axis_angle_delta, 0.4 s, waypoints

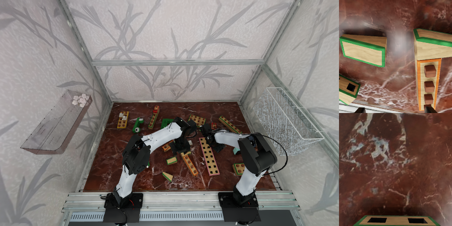R 323 -269 27, 30 -48 -82, -86 -51 -1, 63. L 220 -2 106, -18 -4 -98, 32 -95 -2, 51. Camera -116 56 886, 64 0 -77, -1 -100 -1

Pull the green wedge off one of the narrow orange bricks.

right position: -0.2 -0.5 -0.7; rotation: -0.52 0.81 -0.26 1.9; gripper: 2.1
left position: 0.0 0.0 0.1; rotation: -0.77 -0.64 -0.02 0.1; gripper: 5.2
